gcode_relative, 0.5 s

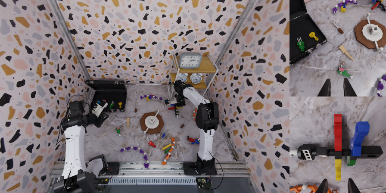R 445 -237 81, 16 -16 -97, 99 7 15, 27. L 250 288 227, 58 -45 -68, -59 -81 3, 21. Camera -129 62 879, 64 -2 -77, 0 -100 2

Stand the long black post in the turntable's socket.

T1 G91 G1 X0.0 Y0.0 Z0.0 A0.0 B0.0 C0.0 S27.4
T2 G91 G1 X0.1 Y0.3 Z-0.2 A-0.2 B-0.2 C0.2 S20.4
